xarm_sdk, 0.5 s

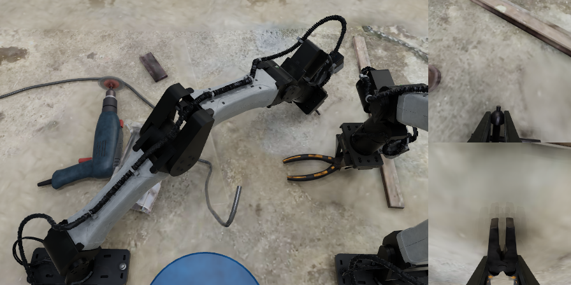R 242 -253 29, -2 18 -98, -99 -14 -1, 29. L 424 -211 31, 38 -56 -74, -81 -58 2, 15. Camera -107 26 775, 47 2 -88, 2 -100 -1
right.set_servo_cartesian([241.5, -253.1, 29.3, -179.4, 10.6, -81.8])
right.set_gripper_position(266)
left.set_servo_cartesian([424.0, -210.8, 30.7, 178.1, -42.3, -53.3])
left.set_gripper_position(138)

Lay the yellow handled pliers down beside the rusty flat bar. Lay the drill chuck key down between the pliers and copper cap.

right.set_servo_cartesian([245.1, -256.4, 21.5, -178.7, 10.9, -82.3])
right.set_gripper_position(0)
left.set_servo_cartesian([430.2, -211.3, 20.3, 179.4, -43.6, -51.8])
left.set_gripper_position(0)
